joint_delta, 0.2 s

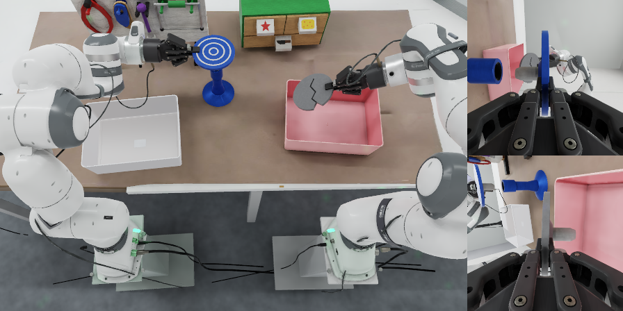R joints 8 -19 -24 -144 52 104 -31, 412 -310 203, 6 85 -52, -6 -51 -86, 10. L joints -7 9 0 -124 -91 92 41, 529 114 240, -2 -100 -1, 2 -1 100, 10. Camera -192 -12 1110, 38 1 -92, 0 -100 -1

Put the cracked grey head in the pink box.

R476453501445457523490490 L497514498495496507529490
